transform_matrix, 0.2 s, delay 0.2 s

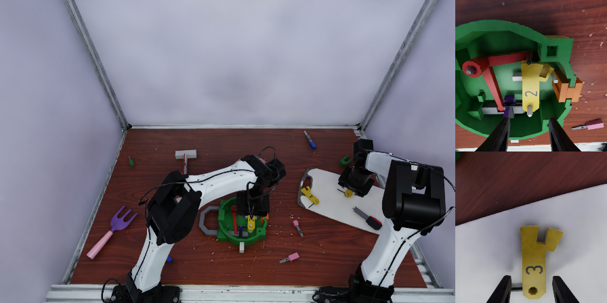R 377 -401 29, 18 -15 -97, -64 -77 0, 40. L 241 -14 81, -2 -1 -100, -5 -100 1, 43. Camera -155 47 862, 66 2 -75, 1 -100 -2
right matrix: 0.750 -0.636 0.183 0.377 -0.617 -0.772 -0.154 -0.401 0.239 0.003 -0.971 0.029; gripper: 0.040
left matrix: 0.999 -0.049 -0.023 0.241 -0.049 -0.999 -0.012 -0.014 -0.023 0.013 -1.000 0.081; gripper: 0.043

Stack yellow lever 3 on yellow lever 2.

right matrix: 0.756 -0.628 0.185 0.378 -0.605 -0.778 -0.170 -0.404 0.250 0.017 -0.968 0.022; gripper: 0.039
left matrix: 0.999 -0.049 -0.022 0.241 -0.049 -0.999 -0.011 -0.014 -0.022 0.012 -1.000 0.081
